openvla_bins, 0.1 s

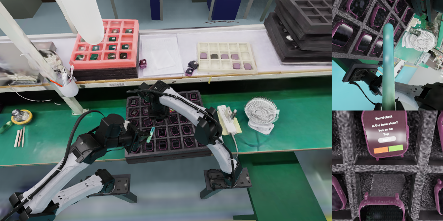R -36 43 914, 1 49 87, 99 -10 5, 38. L -80 109 730, 73 1 68, 35 -87 -36, 11. Camera 934, -2 -53 -85

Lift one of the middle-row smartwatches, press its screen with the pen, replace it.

128 128 128 128 128 128 77 128 128 127 128 128 128 0
